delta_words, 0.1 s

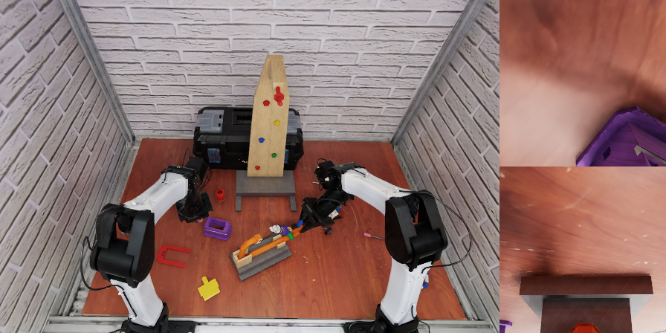R 177 813 407, -54 80 -27, 44 0 -90, 16. L -156 820 442, 6 100 6, 93 -7 35, 20. Camera 887, 1 78 63, 100 -1 0

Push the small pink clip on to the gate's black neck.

R right 0 tipaway 0 close 16 L right 12 up 13 away 3 tipaway 5 cw 11 tipright 1 close 6
